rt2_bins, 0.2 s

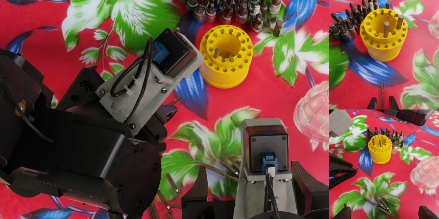R 229 52 66, 48 70 -53, 82 -57 0, 78. L 217 164 15, 74 4 -67, 5 -100 0, 15. Camera 43 -74 833, 20 27 -94, 80 -60 0

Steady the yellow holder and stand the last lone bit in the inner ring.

0 128 128 128 128 128 128 41 128 128 128 128 128 128 211
